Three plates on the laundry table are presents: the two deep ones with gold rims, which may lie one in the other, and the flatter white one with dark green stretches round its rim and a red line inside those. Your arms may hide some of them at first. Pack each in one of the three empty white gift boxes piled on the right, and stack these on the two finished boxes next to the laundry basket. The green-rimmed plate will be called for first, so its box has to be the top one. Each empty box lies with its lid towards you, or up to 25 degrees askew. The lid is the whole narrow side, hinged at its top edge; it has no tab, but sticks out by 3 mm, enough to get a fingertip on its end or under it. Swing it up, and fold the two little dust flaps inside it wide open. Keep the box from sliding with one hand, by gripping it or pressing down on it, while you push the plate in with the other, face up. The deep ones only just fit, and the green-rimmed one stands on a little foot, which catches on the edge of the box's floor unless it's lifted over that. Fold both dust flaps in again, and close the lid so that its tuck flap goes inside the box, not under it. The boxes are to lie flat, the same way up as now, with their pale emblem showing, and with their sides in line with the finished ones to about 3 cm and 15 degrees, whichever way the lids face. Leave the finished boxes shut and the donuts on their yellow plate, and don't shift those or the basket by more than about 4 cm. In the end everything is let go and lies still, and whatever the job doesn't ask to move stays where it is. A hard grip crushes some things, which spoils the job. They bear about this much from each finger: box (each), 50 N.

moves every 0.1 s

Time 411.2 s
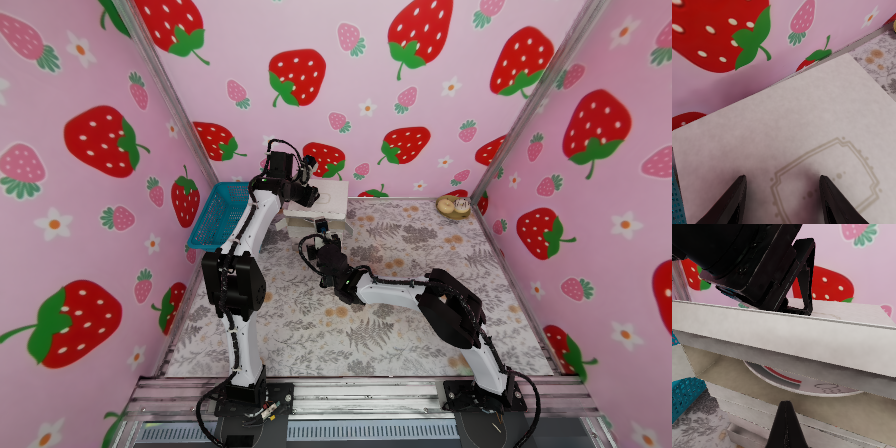C550 R486654372473505596596500527000 L480646405538566564585502447054

R501506500 L496508495496499501500
R501506500 L496508495496499501500
R501506500 L497508495496499501500
R501506500 L497508495496499501500
R501506500 L497508495496499501500
R501506500 L497508495496499501500
R501505500 L496508495496499501500
R500507503 L497508495496499501500
R500509505 L497508495496499501500
R499509504 L497508495496499501500
R499509506 L497508495496499501500
R499510509 L497508495496499501500
R500510509 L497508495496499501500
R500509511 L497508495496499501500
R500507511 L497508495496499501500
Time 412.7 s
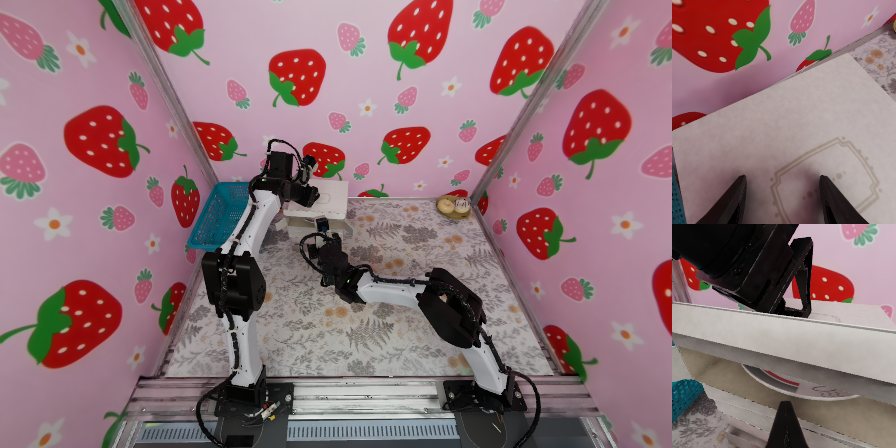C550 R487654374472505596596500528000 L480646405538566564585502447054

R499507510 L496508495496499501500
R498508508 L496508495496499501500
R497509507 L497508495496499501500
R497509506 L497508495496499501500
R497509506 L497508495496499501500
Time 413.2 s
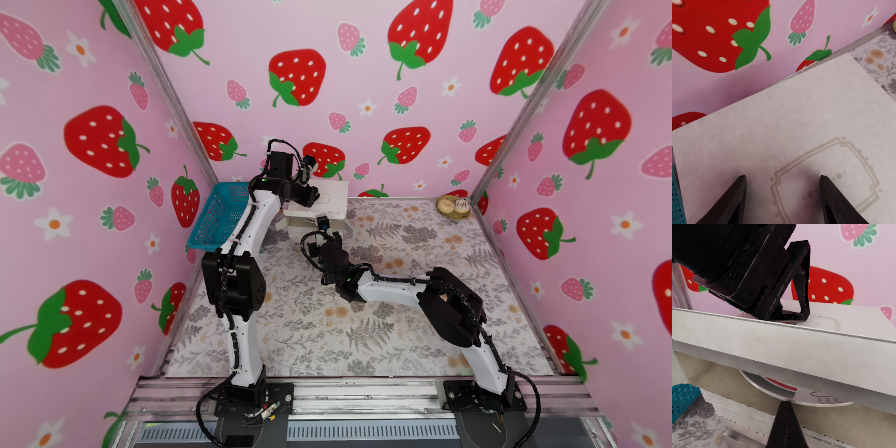C550 R487654374472505596596500528000 L480646405538566564585502447054

R497510506 L497508495496499501500
R498510505 L497508495496499501500
R499510504 L496508495496499501500
R500507502 L497508495496499501500
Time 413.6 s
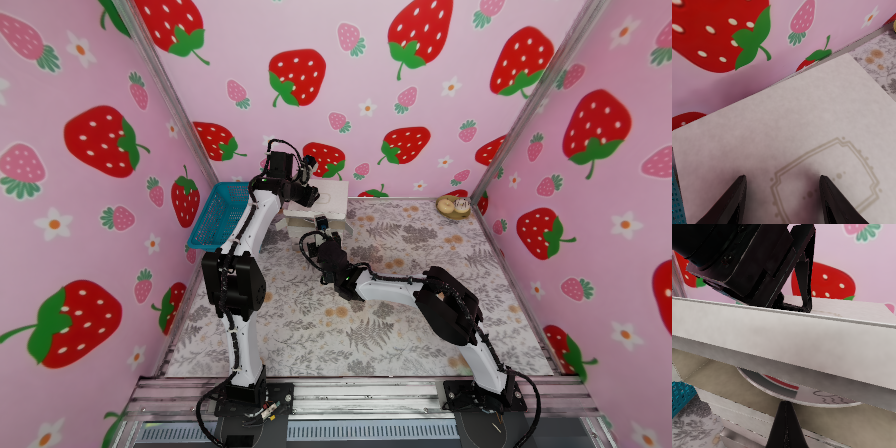C550 R486656376473506596596499527000 L480646405538566564585502447054

L497508495496499501500
L496508495496499501500
L496508495496499501500
L497508495496499501500
R500500502 L496508495496499501500
R500500503 L496508495496499501500
R500499504 L497508495496499501500
